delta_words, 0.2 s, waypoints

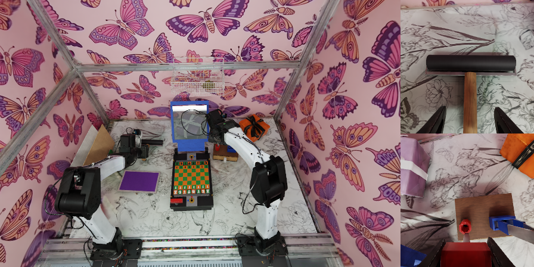R 95 724 547, 9 86 50, 98 2 -22, 48. L -326 815 548, 3 71 70, 100 0 -5, 57. Camera 888, 0 78 63, 100 1 0

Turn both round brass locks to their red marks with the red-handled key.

R left 2 up 4 away 6 tipaway 2 ccw 4 tipright 1 close 11 L right 0 tipaway 0 close 1
